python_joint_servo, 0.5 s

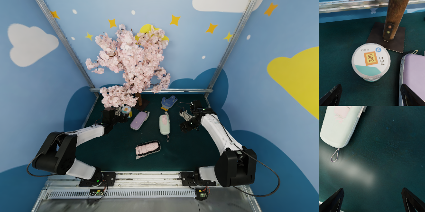R joints 9 83 66 -60 -6 -24, 290 -260 148, 21 12 -97, 50 -87 0, 90. L joints -10 92 42 16 -1 1, 425 227 110, 81 -15 -56, -18 -98 0, 86. Camera -52 -54 803, 63 -2 -78, -1 -100 2
right.servo_j([0.162, 1.442, 1.154, -1.048, -0.108, -0.418])
right.gripper.move(0.090)
left.servo_j([-0.179, 1.599, 0.738, 0.276, -0.017, 0.012])
left.gripper.move(0.086)

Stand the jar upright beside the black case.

right.gripper.move(0.091)
left.servo_j([-0.171, 1.811, 0.890, 0.280, -0.009, 0.013])
left.gripper.move(0.088)
